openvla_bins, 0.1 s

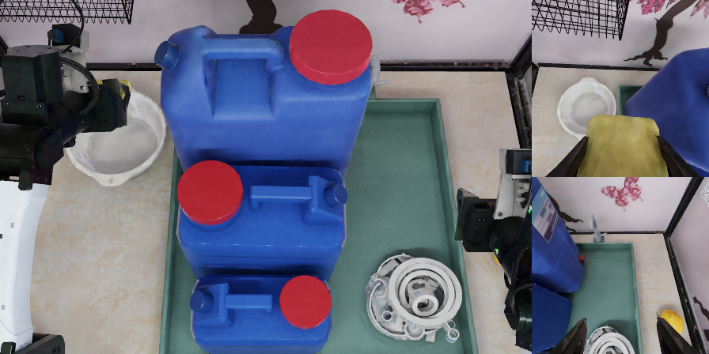R 315 28 795, 0 -49 87, 100 -1 -1, 66. L -244 -126 837, 17 -39 90, 98 -2 -19, 63. Camera 1076, 0 -41 -91

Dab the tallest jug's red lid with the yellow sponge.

128 128 128 128 128 128 178 125 129 138 122 126 126 161
